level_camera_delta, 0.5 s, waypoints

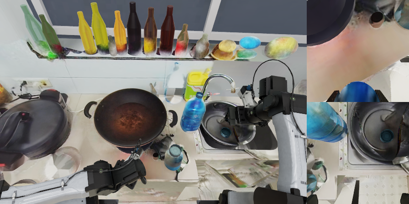R 364 517 378, -3 90 44, 100 3 2, 92. L -64 697 233, 23 84 50, 88 4 -48, 40. Camera 988, 3 75 66, 100 -3 0

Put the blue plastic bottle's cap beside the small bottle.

R500500500 L561544502500492502460
